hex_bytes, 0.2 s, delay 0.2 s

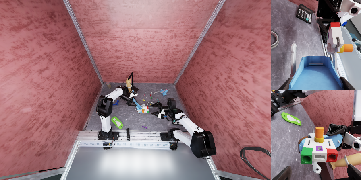R 169 669 319, -99 16 4, -12 -85 51, 81. L 14 686 390, 84 37 -39, -15 -54 -83, 68. Camera 873, 1 77 64, 100 -1 0

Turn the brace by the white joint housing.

8007F7803800800800201800800800800800800B5F
